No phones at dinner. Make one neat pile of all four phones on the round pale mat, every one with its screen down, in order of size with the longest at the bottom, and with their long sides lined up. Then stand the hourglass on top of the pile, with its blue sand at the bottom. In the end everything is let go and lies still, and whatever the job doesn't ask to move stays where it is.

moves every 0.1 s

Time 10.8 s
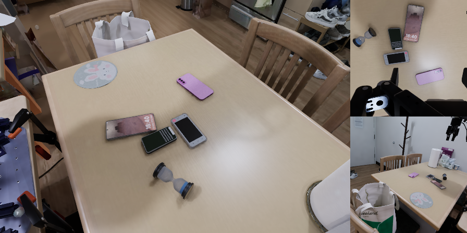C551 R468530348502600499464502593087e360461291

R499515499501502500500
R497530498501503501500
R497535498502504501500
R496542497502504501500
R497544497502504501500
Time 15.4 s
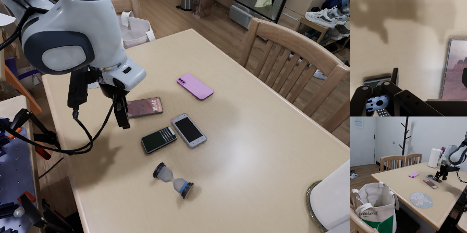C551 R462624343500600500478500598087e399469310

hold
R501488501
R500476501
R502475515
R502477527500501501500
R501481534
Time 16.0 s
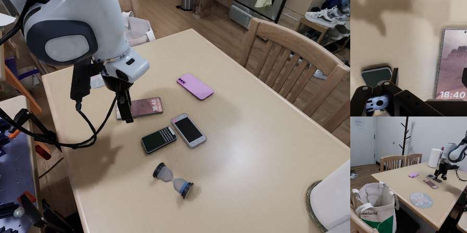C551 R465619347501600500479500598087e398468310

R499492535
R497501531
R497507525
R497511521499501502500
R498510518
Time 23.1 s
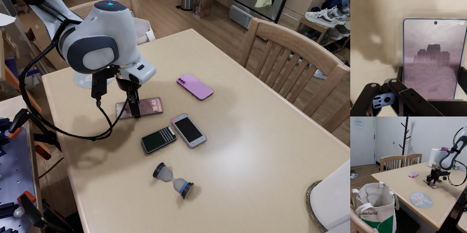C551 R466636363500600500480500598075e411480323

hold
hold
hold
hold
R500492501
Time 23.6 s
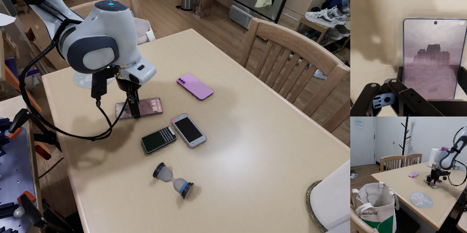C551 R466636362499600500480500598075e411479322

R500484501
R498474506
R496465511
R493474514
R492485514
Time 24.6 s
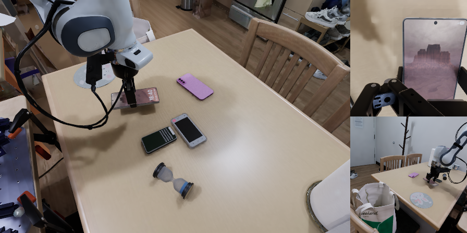C551 R463628367498600500478500598075e406475321

R495509510
R497508509
R499507507
R500506506
R501506506
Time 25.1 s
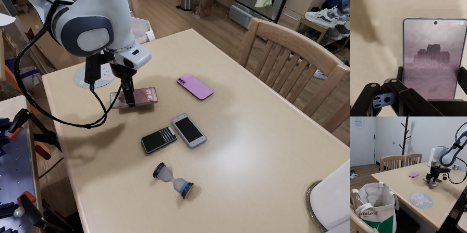C551 R462629368498600499478500598075e406475321

R501506506
R501506506
R502505504
R503503502
R504501500
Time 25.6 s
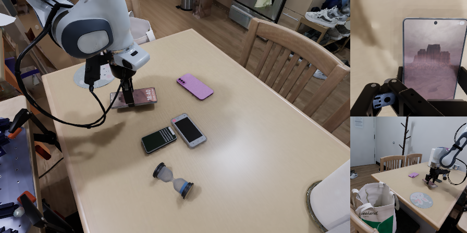C551 R461630370499600500480500598075e406476323

R503499500
R502499500
hold
hold
R500504500
R500508500
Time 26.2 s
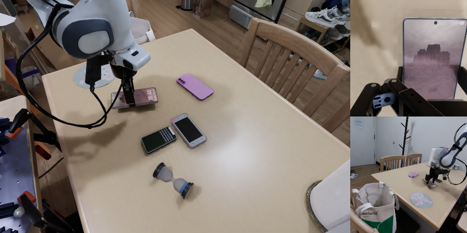C551 R462631370500600500480500598075e407477323

R500511500
R500512500
R500510501
R501509501
R501509501
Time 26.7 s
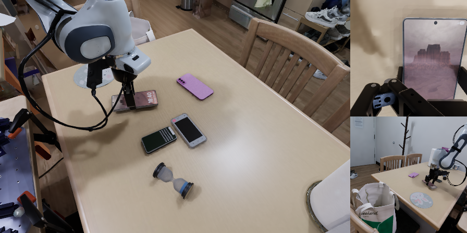C551 R462634370499600500480500598075e408478324

R501510500
R501508500
R501505500
R501503500
hold
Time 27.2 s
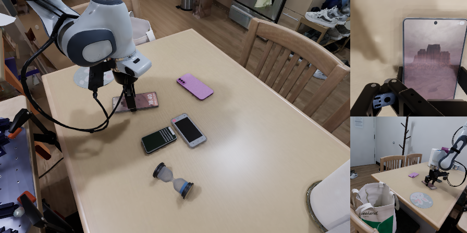C551 R462636370499600500480500598075e410480325

hold
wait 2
R500500500500500500514
R500500500500500500513
R500500500500500500513
R499500499500500500507
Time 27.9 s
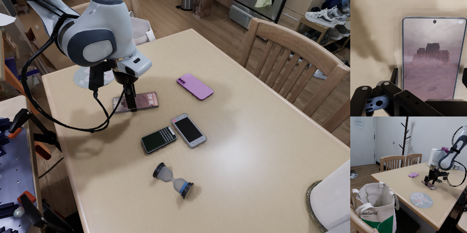C551 R462636370500600500480500598088e410480325

R499501499
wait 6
R499488499
R499476499
R505468501498500507500
R509462501496500514500
R520461504496499520500
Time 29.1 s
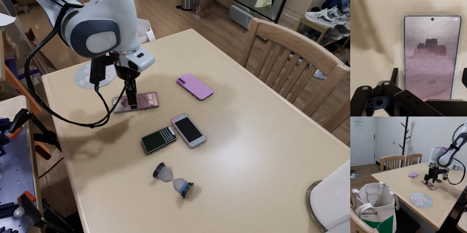C551 R464631370493600497481502598087e409479324

R530464507497499522500
R536472510498499524500
R537482513498499524500
R529493515499499519500
R526501516500499518500
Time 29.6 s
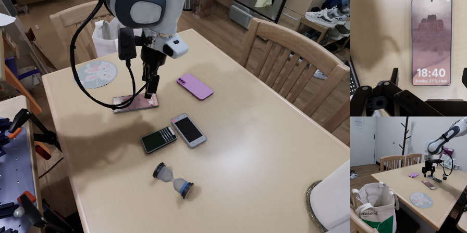C551 R476620370470595491481503598087e417484322

R521503516500499517500
R519501515501499516500
R518499514502499515500
R513498513502499511500
R511497512502499511500
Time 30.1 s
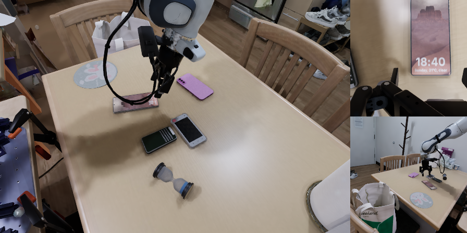C551 R482621371458590488481504598087e426495325

R509497511502499511500
R509496511502499512500
R510497510502500513500
R510498510503500513500
R509499510503500511500
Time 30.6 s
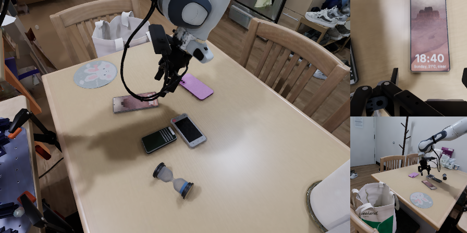C551 R485621372449585486480505598087e431503327

R506499509504500508500
R503498509504500506500
R500495508504500505500
R499493507504500505500
R498493507504500504500
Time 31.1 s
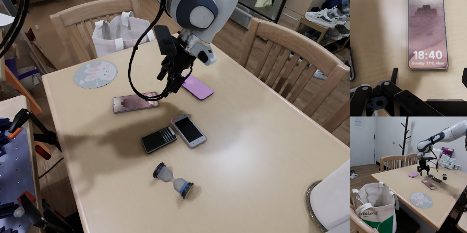C551 R487621374445583486480503598087e433508328

R499495505504500503500
R500498502502500502500
hold
hold
hold
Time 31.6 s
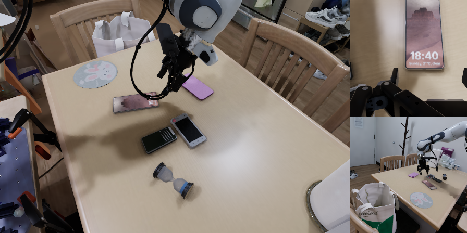C551 R487620374443582489480500598087e434509327

hold
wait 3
R494511499
R488520498
R487523498
R486526498
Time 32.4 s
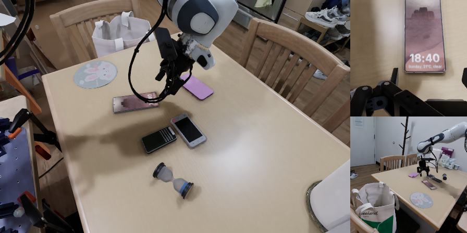C551 R484624374442581488480500598087e435510327

R487524498
R489520498
R490517498
R491514498
R492512498
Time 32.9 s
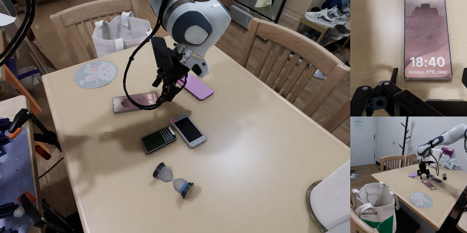C551 R482630374442581488480500598087e435511328

R493510499
R493510499
R493510499
R493511499
R494510499
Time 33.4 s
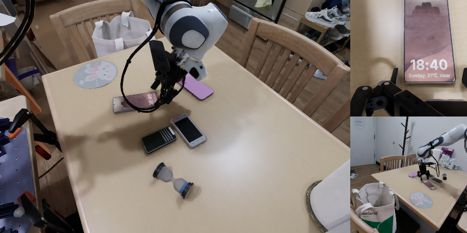C551 R480633373442581488481501598087e435511328

R495508499
R496505499
R497504500
R497503500
R497503500
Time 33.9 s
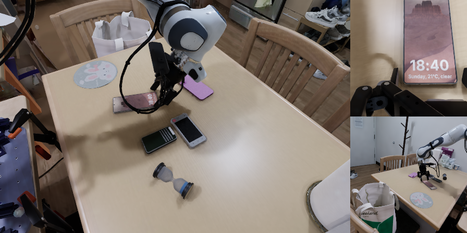C551 R479635373443581488481500598087e435511328

R497502499
R498500498
R499497498
R500496498
R500495498
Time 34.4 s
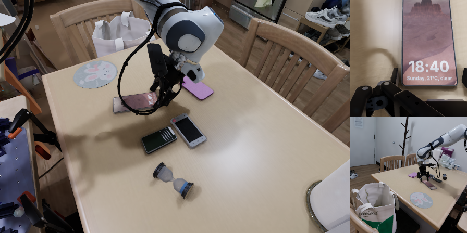C551 R479636374443582489480500598087e435511328

R500496498
R500498498
hold
hold
hold
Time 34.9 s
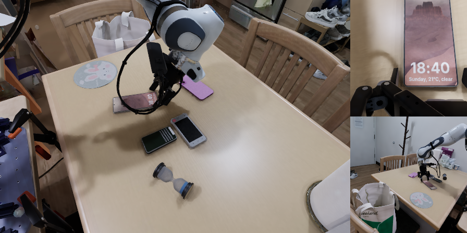C551 R479634373444582488480500598087e434509328

hold
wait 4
R501501500500500500460
R501501501500499500460
R501501501500499500460
R501501501500500500460
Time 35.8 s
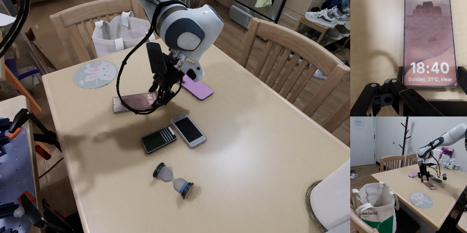C551 R478635373444582488480500598075e434509328

R501501500500500500460
R501501500500500500460
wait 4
R502485501501502495490
R502469501502505490490
R501459501503509484490
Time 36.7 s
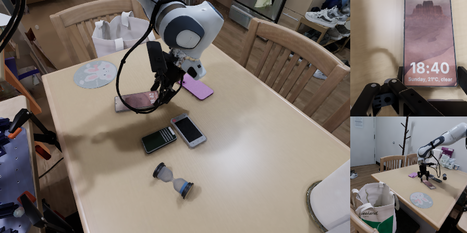C551 R480634374446584490481500598075e433508328

R496452500503512480490
R489450497501514479490
R484451495500514478490
R482455494499514478490
R482459495499514477490
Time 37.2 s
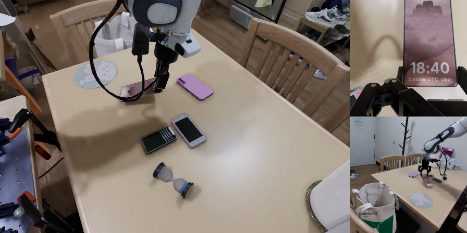C551 R484619378473596500497499600075e419487324

R483462495498514477490
R485464494498514477490
R486466495497514477490
R488467496496514477490
R489468498496513476490
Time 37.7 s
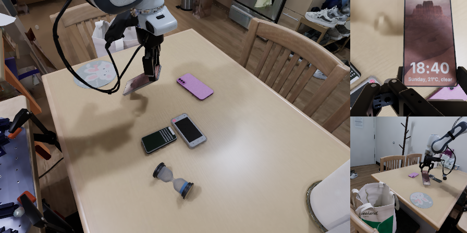C551 R483610379500600500512500599075e406476322

R489469500496513476490
R490471501496513477490
R491472501496514478490
R493474502495514478490
R495475503495513477490
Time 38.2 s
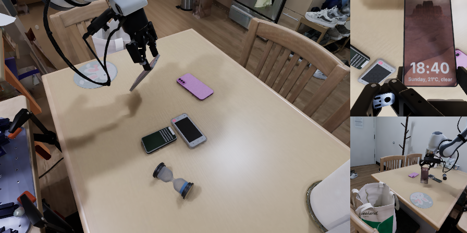C551 R483600381532594489529501596075e395471322

R495477503493513477490
R496478502492514478490
R498478502491514478490
R502477504490514477490
R506479505490513476490
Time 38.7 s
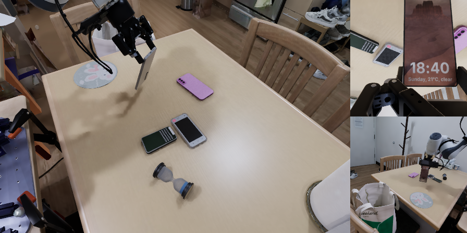C551 R480596382550583474543502590075e390470325

R508483507489513476490
R509491508488513477490
R510496509487512477490
R510501510486512477490
R511503511485512477490
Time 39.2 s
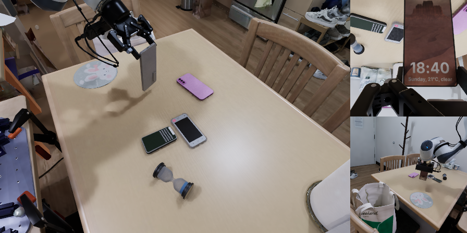C551 R480592383564560452559502581075e388477337

R511503511485512478490
R511503511485511479490
R511502511485510481490
R509501509485510482490
R508501508486509484490
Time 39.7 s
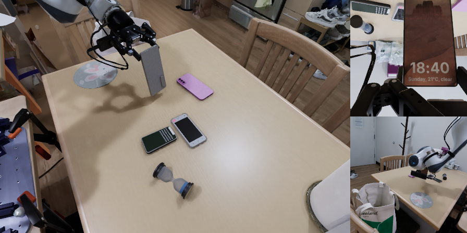C551 R482594384567535434570502572075e389490353

R506501507487509485490
R502510509491507489490
R498518510495505493490
R493521514498503495490
R489519516499503496490
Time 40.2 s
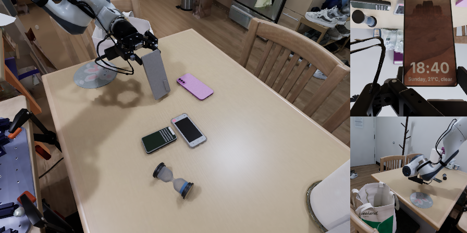C551 R482600386566523428573501568075e389503362

R485515519499502497490
R483512521499502498490
R481513522
R480517522
R480522521501502501490
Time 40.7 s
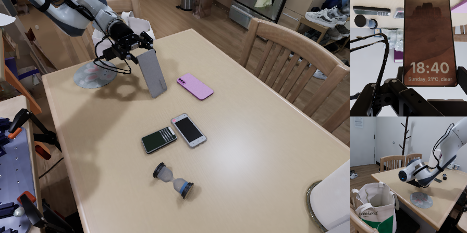C551 R477603393566520428573500568075e387509366

R481527520502502502490
R481530520505502505490
R481533520507502507490
R481535520510502509490
R481537520511502511490
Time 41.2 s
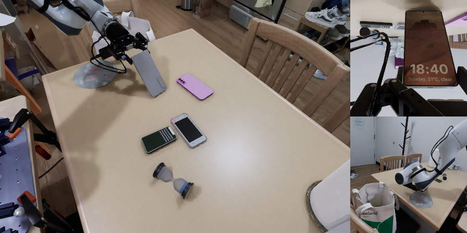C551 R470610400565527429574500568075e386513368

R481541520513502513490
R482543519514502513490
R488535514511502511490
R490534511511502510490
R491533510510502510490
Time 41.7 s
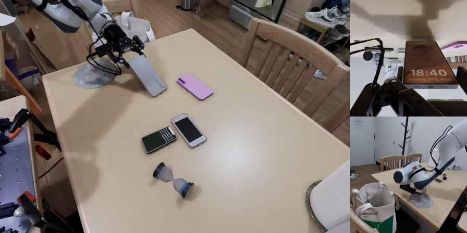C551 R465619405562542433573500568075e387513367

R491532509510502509490
R492528507508502508490
R492525505508502507490
R492523505507502507490
R492522504507502507490
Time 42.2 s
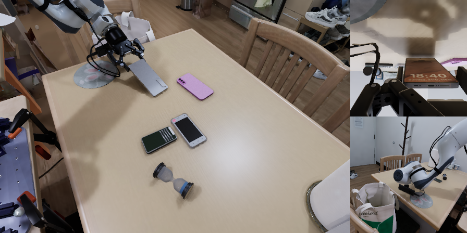C551 R464625408558551437574500568075e389513367

R492520503507502507490
R492520503507502507490
R491519502507501507490
R492517501506501506490
R492513500504501505490e504497498
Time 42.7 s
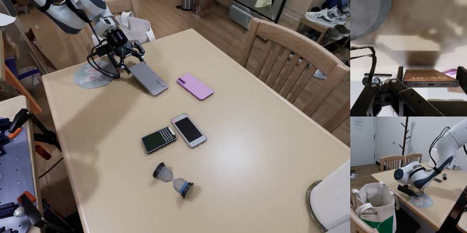C551 R463630410556557440574500568075e391513366

R492509499503502504490e503497498
R493507498503502503490
R494506498502501503490
R494506498502501503490
R495505497501501503490
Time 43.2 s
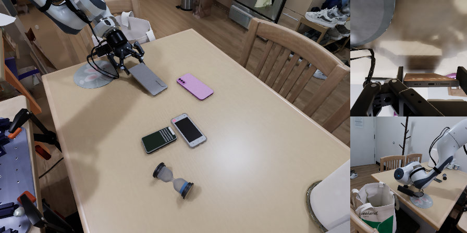C551 R462631410554559440574500567075e391513366

R496503497
R497501497
R497500498
R498499499
R499498499
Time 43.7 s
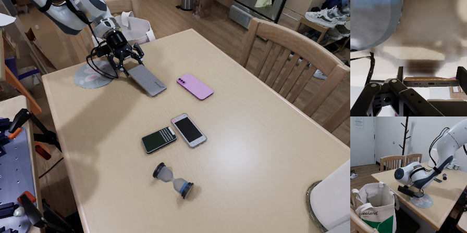C551 R462632409553560440575501566075e391513366

R499497500
R500497500
R500498500
R501498500
R501498500
R502498500
R502498500
R502498500
R502498500
R501498500
R501498500
R501498500
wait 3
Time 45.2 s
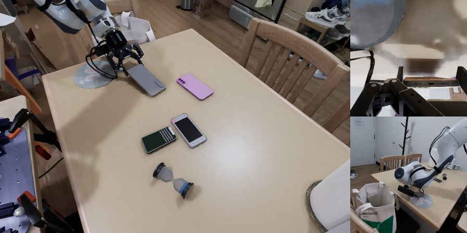C551 R461632409552561440575501567075e391513366

R501499499500500499514
R501499499500500499513
R501499499500500499513
R501499500500500499507
hold
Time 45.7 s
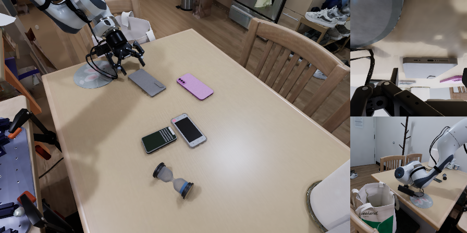C551 R461631409552561440575501566087e391512366

hold
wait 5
R501499500506500504500
R502497498511500509500
R504499495517500514500
R506499490520501518500
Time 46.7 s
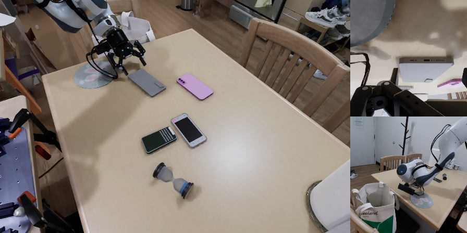C551 R463632410550568447574499568087e394508363

R506500485521501521500
R505500483521501522500
R504500483521500522500
R503500484521500522500
R503500485521500521500
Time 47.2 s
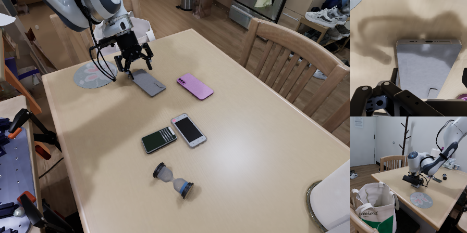C551 R469633403531588465574500567087e404496350

R503500487521500520500
R501499492515500515500
R500498495516499514500
R499498498516499515500
R498498501514500512500
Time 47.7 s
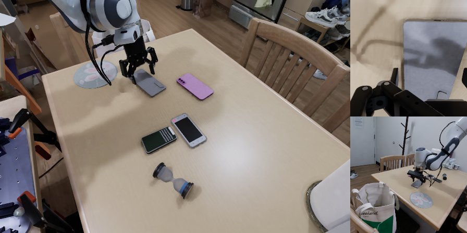C551 R470634399514598483574501567087e412491339

R501497500516500513500
R502497501518500515500
R501498502514500512500
R504498502510500507500
R502501505506501503500
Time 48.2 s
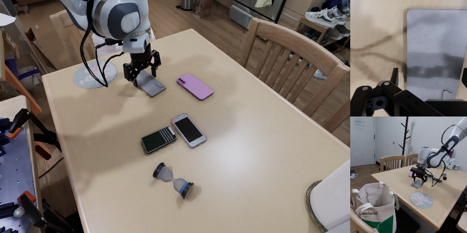C551 R471635397501600496574502568087e418490332

R499504508505501502500
R498505509504501501500
R501505508504501501500
R503504508504501501500
R504503507503501501500
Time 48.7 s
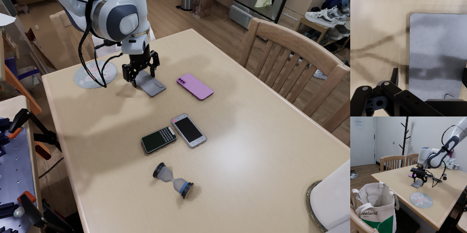C551 R470635397501600497573502568087e418490331

R504503507503501501500
R504503507503501501500
R504503507503501501500
R504503507503501501500
R504503505
R504502504
R504501503
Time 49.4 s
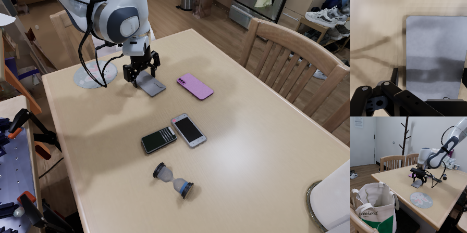C551 R470636398500600499574500567087e419491331

R503499503
R501499502
hold
hold
hold
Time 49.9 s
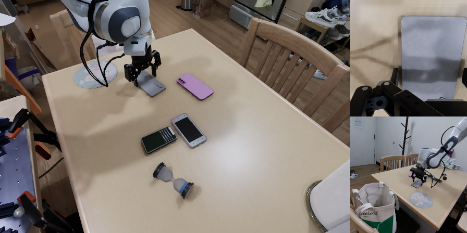C551 R471636399500600500574500567087e420492331

hold
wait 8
R500500499500500500460
R500500499500500500460
R500499499500500500460
R500499499500500500460
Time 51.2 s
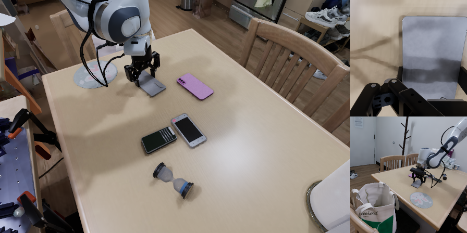C551 R471636399500600500574500567075e419491331

R500500499500500500460
R500500499500500500460
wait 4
R500492499
R500484499
R486477502
R473471506
R463468509
